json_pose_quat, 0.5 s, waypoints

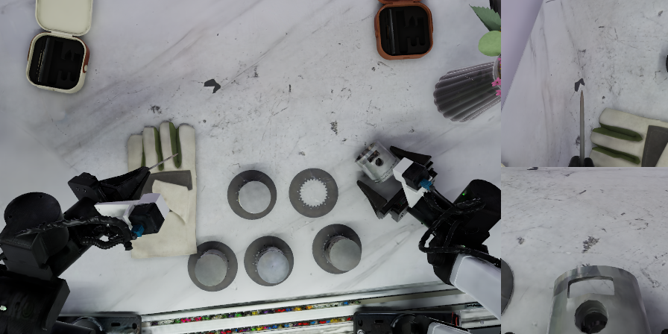R 310 -250 30, 64 65 -41, 70 -71 -3, 85. L 295 164 193, 61 -57 -54, -78 -33 -53, 2. Camera 274 12 865, 5 -2 -100, -1 -100 2
{"right": {"position": [0.310, -0.250, 0.030], "rotation": [0.219, -0.779, -0.311, -0.499], "gripper": 0.085}, "left": {"position": [0.295, 0.164, 0.193], "rotation": [0.016, 0.661, -0.578, 0.477], "gripper": 0.002}}

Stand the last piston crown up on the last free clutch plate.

{"right": {"position": [0.311, -0.250, 0.032], "rotation": [0.215, -0.775, -0.316, -0.503], "gripper": 0.026}, "left": {"position": [0.294, 0.164, 0.193], "rotation": [0.013, 0.661, -0.579, 0.476], "gripper": 0.000}}
